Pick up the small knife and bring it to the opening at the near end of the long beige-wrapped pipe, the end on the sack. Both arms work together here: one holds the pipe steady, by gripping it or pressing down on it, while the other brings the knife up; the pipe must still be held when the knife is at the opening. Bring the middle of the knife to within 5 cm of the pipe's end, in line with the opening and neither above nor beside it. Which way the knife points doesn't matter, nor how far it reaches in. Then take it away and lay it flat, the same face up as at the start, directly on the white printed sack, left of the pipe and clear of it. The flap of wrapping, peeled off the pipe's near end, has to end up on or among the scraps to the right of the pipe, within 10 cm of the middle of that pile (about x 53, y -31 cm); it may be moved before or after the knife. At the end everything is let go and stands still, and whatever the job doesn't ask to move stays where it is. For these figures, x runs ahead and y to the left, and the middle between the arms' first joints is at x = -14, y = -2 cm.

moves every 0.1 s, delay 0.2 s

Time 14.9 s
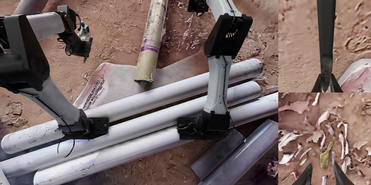C580 R580667400508588547599498488040 L435662327500600499598499479016

R487461493
R482449488503500500500
R476439484504500500500
R478441495508500500500
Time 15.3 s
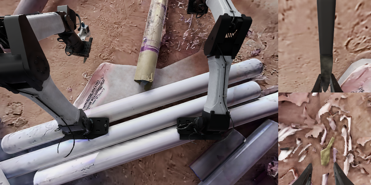C580 R579667395506591541599498488040 L435662327500600499598499479016

R476443497509500500500
R477452490507502500500
R475457480504502500500
R480461486504502499500
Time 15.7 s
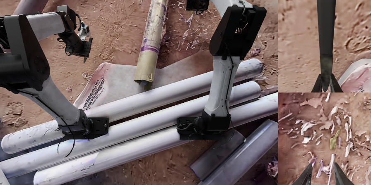C580 R573655392505589544600499490040 L435662327500600499598499479016

R478459487503503500500
R476462483501503500500
R473465472496504500500
R478471475496503500500
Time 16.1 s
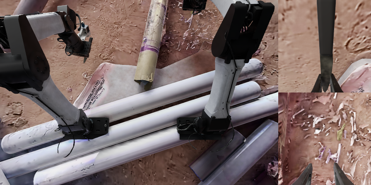C580 R566649387504590544600500491040 L435662327500600499598499479016

R476474473495504500500 L503496491500504500500
R476478468493504500500 L506492483500508500500
R473480462491505500500 L508488475500512500500
R478480468494504500500 L507486481502510500500
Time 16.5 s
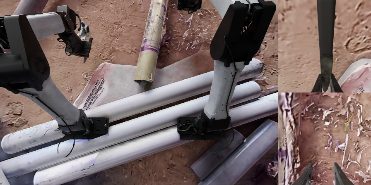C580 R557644380504592538599501489040 L435662326500600497597499477016

R477479468494504500500 L509481482503512500500
R478479466493505500500 L510481478503514500500
R474479462491505500500 L512481470502516500500
R479480469493504499500 L509484477502513500500
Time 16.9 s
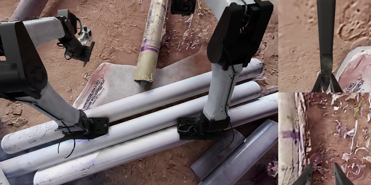C580 R549643372503595531599501489040 L437659320500600498595499469016

R477480467493504499500 L509485477501514500500
R477478466493504500500 L509486474500515500500
R473475464493505500500 L512485467500517500500
R479474471495504500500 L509486474500513500500
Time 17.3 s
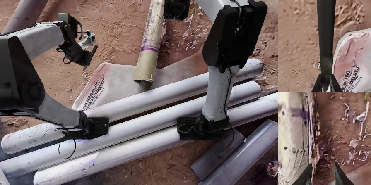C580 R541643364503598522599500487040 L439655313500600499590499457016

R477474470495504501500 L509488474501513500500
R476474468494504501500 L509491471500514500500
R471473464492504502500 L512491464500517500500
R476474471495503502500 L509492473500513500500
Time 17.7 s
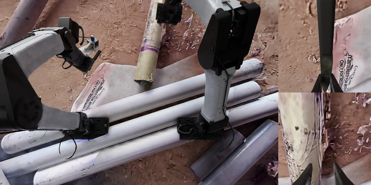C580 R533641355504599513599498485040 L442652304500600499583499444016

R474476468494503502500 L509494472500514500500
R475480465492504501500 L509497469499515500500
R473479462490504501500 L512498463499517500500
R475490467492503501500 L515498459500519500500
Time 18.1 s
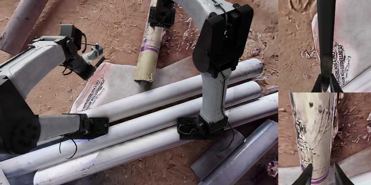C580 R525639348502600507599499484040 L445650298500600499576500435016

R482506471493503501500 L517500456500521500500
R493512477494503499500 L513502463499517500500
R499519484496503499500 L518504468499515500500
R499520493 L524507472499513500500
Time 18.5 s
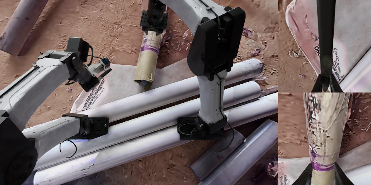C580 R517639341501600500599499483040 L450649286500600500562500421016

R498520494 L534510476499511500500
R498516496 L537511484500506500500
R497512497 L538511492501502500500
R498512496 L538513496501500499500
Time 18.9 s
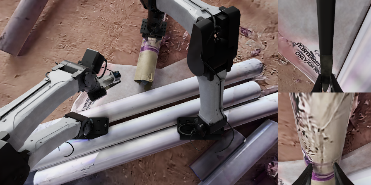C580 R518646339501600498598499482040 L459651278499600498546499411016

R499512494 L538508500502496499500
R499512494 L539503504503492498500
R499511494 L540498510504488497500
R499512494 L539498513504486497500
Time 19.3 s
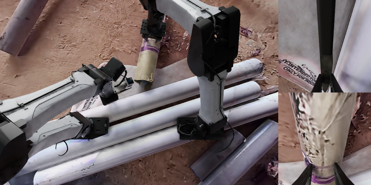C580 R517647339500600499598499481040 L470655274496600496540497409016

R499511494 L536498514503484498500
R499511494 L535499514502483498500
R499511494 L524498511502486498500
R499512494 L521499510502487498500
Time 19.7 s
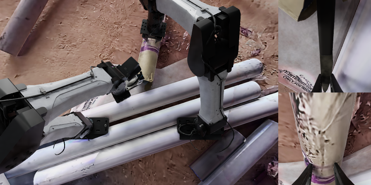C580 R517647339500600499598499481040 L482655277497600497549499413016

R499511494 L519498508501488499500
R499511494 L521499508501489499500
R499512494 L515499505501491499500
R499511494 L511499504501492499500
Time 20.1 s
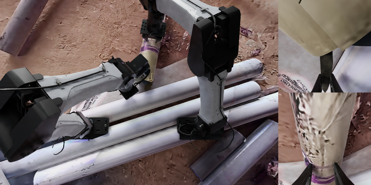C580 R517647339500600499598499481040 L489655281498600499558500419016

R499511494 L509499503500493500500
R499512494 L511498504500494499500
R499511494 L511498504500495499500
R499512494 L510498502500495499500
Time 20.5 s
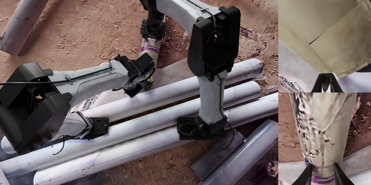C580 R517647339500600499598499481040 L493655282499600499564500423016

R499511494 L510499502500495500500
R499511494 L510499501500495500500
R499511494 L506499500500496500500
R499511494 L502499499
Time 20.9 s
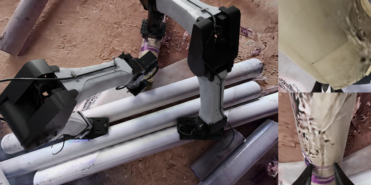C580 R517647339500600499598499481040 L496655284500600500567500426016

R499511494
R499512494
R499511494
R499511494
